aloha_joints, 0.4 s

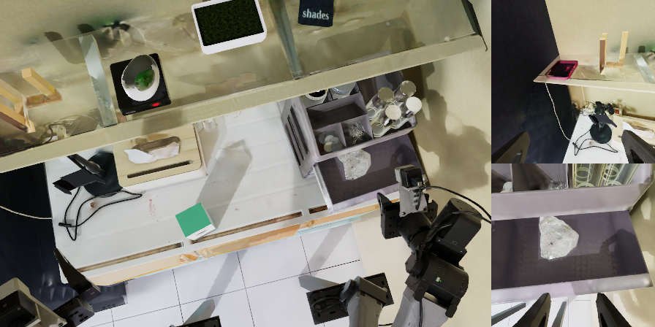R joints -42 51 66 -67 -25 -31, 212 -310 222, 70 -4 -71, -5 -100 2, 45. L joints 27 63 120 -69 6 10, 210 310 498, 91 36 -22, 33 -93 -15, 92. Camera 161 15 1096, 21 -5 -98, -24 -97 0
[0.472, 1.107, 2.094, -1.200, 0.103, 0.173, 1.00, -0.736, 0.894, 1.150, -1.162, -0.434, -0.542, 0.49]

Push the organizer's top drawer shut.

[0.472, 1.107, 2.094, -1.200, 0.103, 0.173, 1.00, -0.964, 0.786, 0.974, -1.186, -0.658, -0.774, 0.28]
